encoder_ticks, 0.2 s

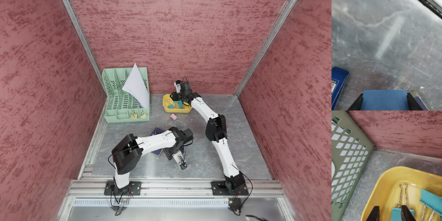R joints 23 149 141 -29 -15 16, 610 9 128, 61 53 -59, 40 -85 -35, 28. L joints -59 106 79 -64 0 90, 168 20 69, -2 2 -100, -51 86 3, 49. Camera -118 71 886, 61 -1 -79, 0 -100 1
2311,3744,3648,1720,1880,2225,28,1375,3250,2942,1315,2051,3077,49

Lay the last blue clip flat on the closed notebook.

2311,3744,3648,1720,1880,2225,28,1456,3191,2887,1329,2049,3009,35
